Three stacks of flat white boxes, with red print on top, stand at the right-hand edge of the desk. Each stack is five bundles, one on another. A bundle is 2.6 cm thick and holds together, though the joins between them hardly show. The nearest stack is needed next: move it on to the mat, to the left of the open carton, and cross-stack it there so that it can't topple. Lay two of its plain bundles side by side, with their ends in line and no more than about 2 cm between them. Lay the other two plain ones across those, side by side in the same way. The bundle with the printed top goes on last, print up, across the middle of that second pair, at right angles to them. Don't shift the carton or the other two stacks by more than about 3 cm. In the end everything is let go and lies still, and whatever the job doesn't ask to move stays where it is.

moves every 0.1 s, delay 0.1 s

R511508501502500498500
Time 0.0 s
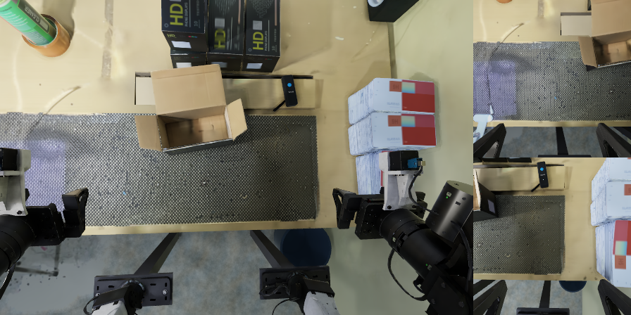C582 R567619247497589545600503502095 L431620248500589546600500500095

R522516501503499497500
R530521502505499495500
R531517505508497494500
R530514508510495493500
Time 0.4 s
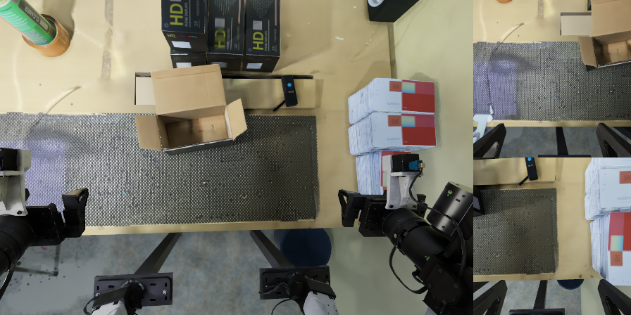C582 R574626246500590543600501499095 L431620248500589546600500500095

R531512510511494492500
R531513511511494492500
R531513511512493492500
R531513511512493492500
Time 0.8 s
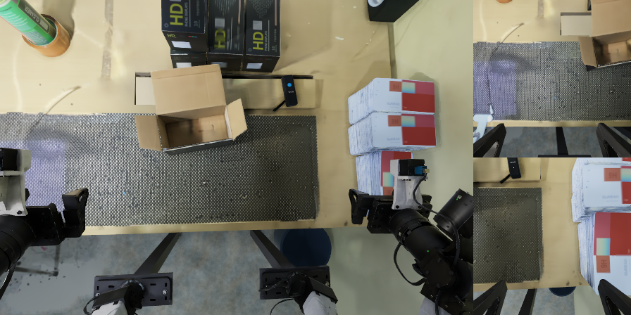C582 R585635246504588547600496499095 L431620248500589546600500500095

R531512511512493491500
R531511512512493491500
R531511513511494491500
R533511513511494491500
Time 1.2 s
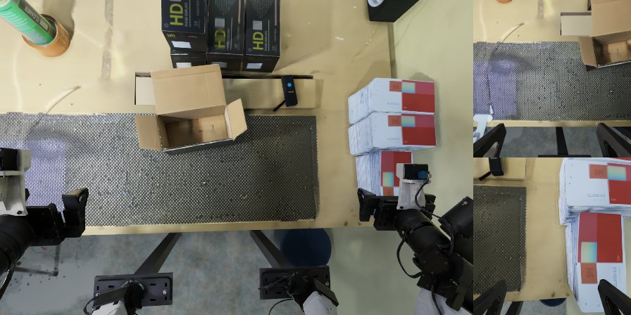C582 R595643247508585552600491500095 L431620248500589546600500500095

R533512513511494491500
R523508512508494494500
R521505511506496496500
R520502511505498498500
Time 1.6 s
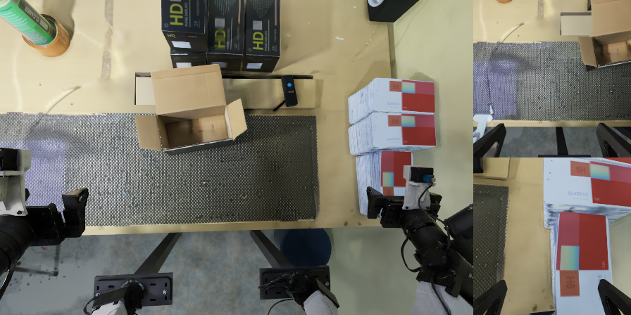C582 R604649248512581557599485501095 L431620248500589546600500500095

R520504509503499499500
R515501507
R512498507503499499500
R512494507504500499500
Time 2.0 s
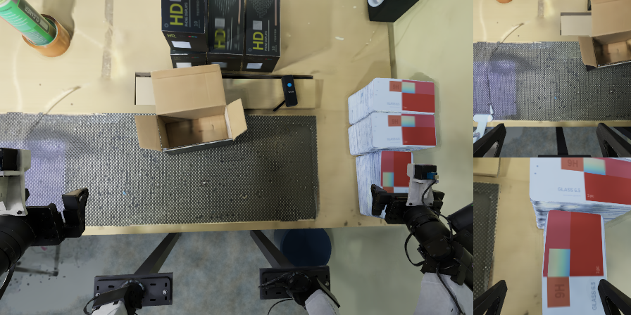C582 R609652249512582556599486500095 L431620248500589546600500500095

R513494507503500500500
R513494508
R512493508503500500500
R511494507
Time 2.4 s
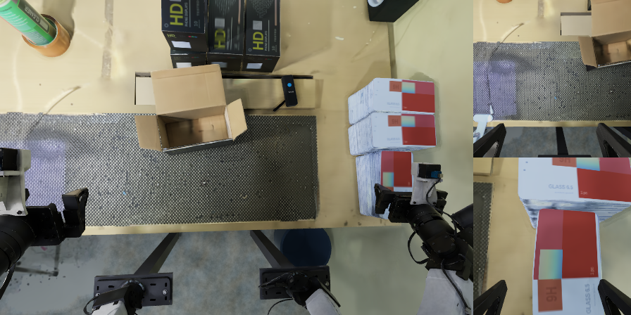C582 R612654249512582556599486498095 L431620248500589546600500500095

R511494506503500500500
R509493506
R506492507503499499500
R503491507503499499500
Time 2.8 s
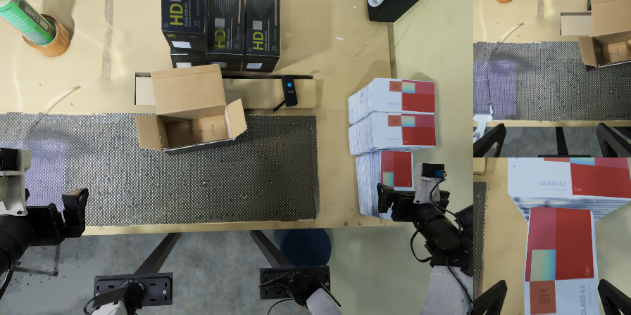C582 R614654249512583555599487497095 L431620248500589546600500500095

R503491507503499499500
R503491506503499499500
R503491506503499499500
R502493505503499499500
R501496504
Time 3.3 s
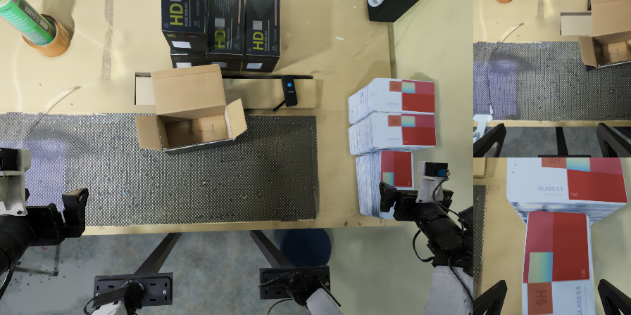C582 R615653250513582556599486497095 L431620248500589546600500500095

R500499502
hold
hold
hold
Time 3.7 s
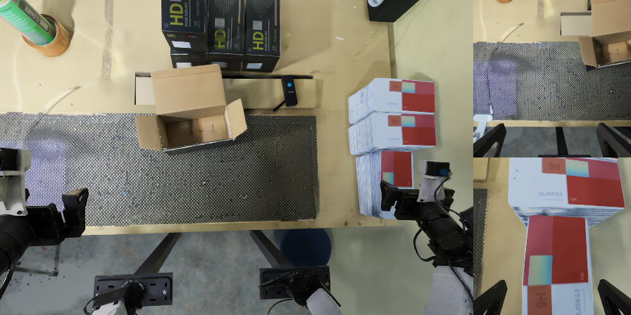C582 R615652251513581558599487497095 L431620248500589546600500500095

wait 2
R502507499498500502500
R503513499497501503500
R503513499497501503500
R504512499497501503500
R504510498498501503500
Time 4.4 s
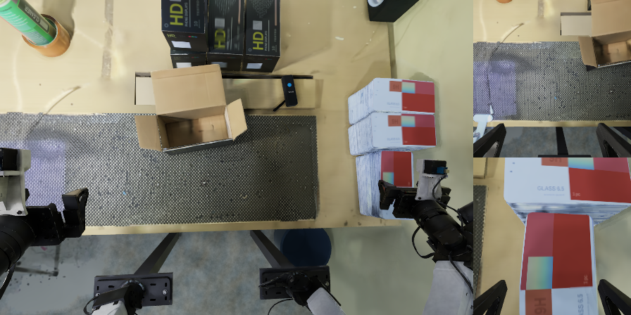C582 R616655251510582556599489498095 L431620248500589546600500500095

R504510498498501503500
R503509498498501502500
R502508499498501502500
R502508499498500502500
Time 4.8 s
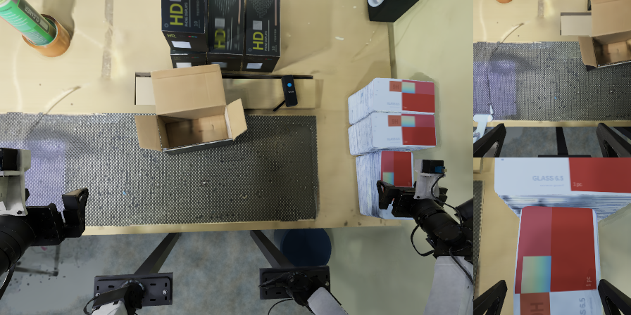C582 R617658251509584554600492497095 L431620248500589546600500500095

R502510499497500502500
R501506499
R501503499
R500502498
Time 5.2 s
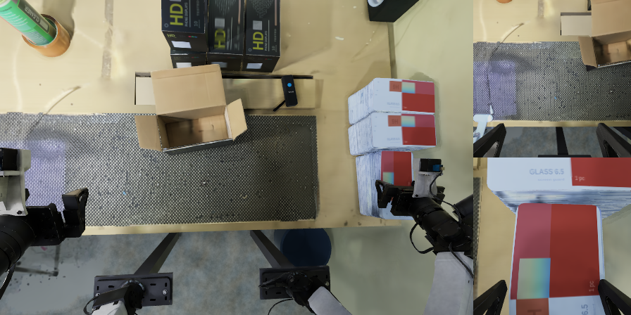C582 R617661251507585552600493497095 L431620248500589546600500500095

R500502498
R500502498
R500502498
R500502498
R500502498
R499502498
R499502497
R499502497
R499502497
R499502498
R499502498
R503502497499502501500
R507502497
R509502497499503501500
R508505499499502502500
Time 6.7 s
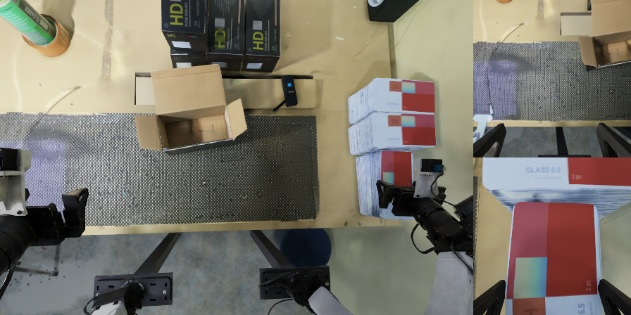C582 R618661251508585552600493496095 L431620248500589546600500500095

R505508500499502502500
R505506502500501502500
R504501502
R504498503
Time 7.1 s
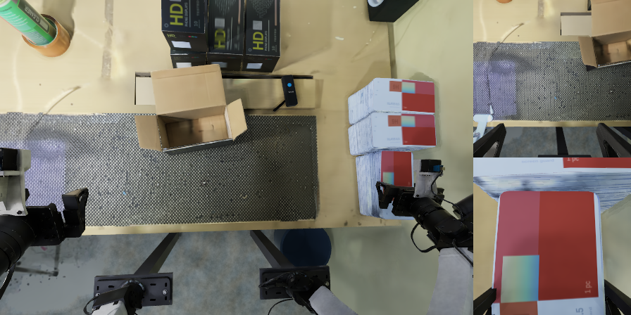C582 R620664250506587549600496495095 L431620248500589546600500500095

R502495504503499503500
R501493504503497507500
R500494504504497506500
R499494504504498504500
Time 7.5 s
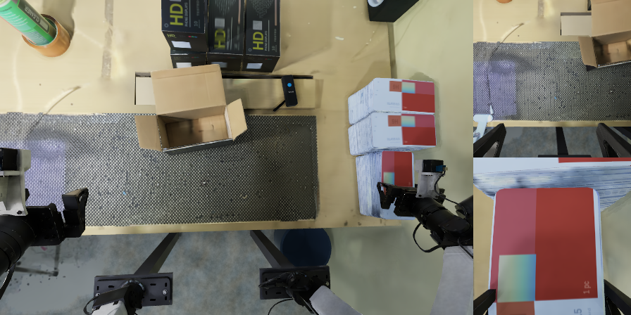C582 R621664250503587548600500495095 L431620248500589546600500500095

R496495505504498502500
R497495505503498501500
R498495505503498501500
R498494506503498500500
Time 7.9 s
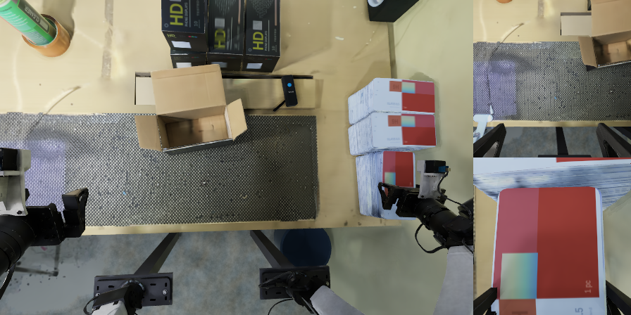C582 R620664249500587549600502495095 L431620248500589546600500500095

R498495505503498500500
R499497504
R500498502
R500498502
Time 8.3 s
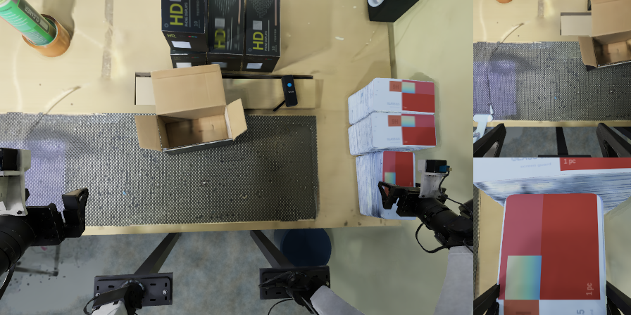C582 R620663250499586550600503497095 L431620248500589546600500500095

R501498501
hold
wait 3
R501500500500501500460
R501500500500501500460
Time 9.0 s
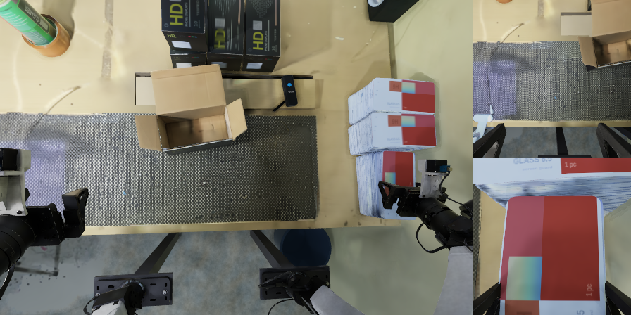C582 R620663250499586551600503497092 L431620248500589546600500500095

R500500500500500500460
R500500500500501500460
R500500500500500500460
hold
